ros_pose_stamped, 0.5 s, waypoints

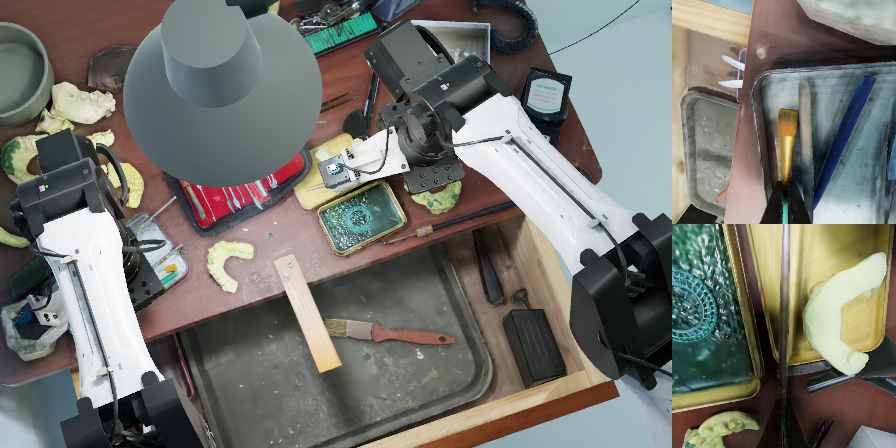R 492 -78 14, 10 12 -99, 99 1 11, 3. L 440 264 17, -19 2 -98, 95 25 -18, 6. Camera 189 109 1065, 24 -8 -97, -32 -95 0
right_pose: {position: {x: 0.4917, y: -0.0784, z: 0.0141}, orientation: {x: -0.699, y: -0.710, z: -0.081, w: 0.007}}
right_gripper: {position: 0.0028}
left_pose: {position: {x: 0.4404, y: 0.2643, z: 0.0170}, orientation: {x: -0.609, y: -0.787, z: 0.051, w: 0.082}}
left_gripper: {position: 0.0057}

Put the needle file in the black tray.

right_pose: {position: {x: 0.4943, y: -0.0923, z: 0.0938}, orientation: {x: -0.695, y: -0.702, z: -0.154, w: -0.038}}
right_gripper: {position: 0.0000}
left_pose: {position: {x: 0.4500, y: 0.2654, z: 0.0969}, orientation: {x: -0.614, y: -0.789, z: -0.013, w: 0.015}}
left_gripper: {position: 0.0018}
